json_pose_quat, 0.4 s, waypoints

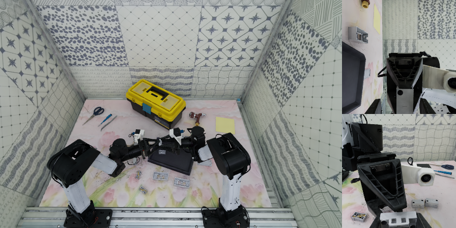R 306 -17 147, -1 100 -1, 100 1 -1, 35. L 302 8 142, 37 -93 -2, 1 -2 100, 44. Camera -109 -63 886, 63 0 -77, 0 -100 0
{"right": {"position": [0.306, -0.017, 0.147], "rotation": [0.503, -0.501, -0.501, -0.494], "gripper": 0.035}, "left": {"position": [0.302, 0.008, 0.142], "rotation": [0.687, 0.702, 0.135, 0.131], "gripper": 0.044}}

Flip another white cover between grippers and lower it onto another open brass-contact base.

{"right": {"gripper": 0.028}, "left": {"position": [0.304, 0.007, 0.146], "rotation": [0.690, 0.699, 0.131, 0.136]}}
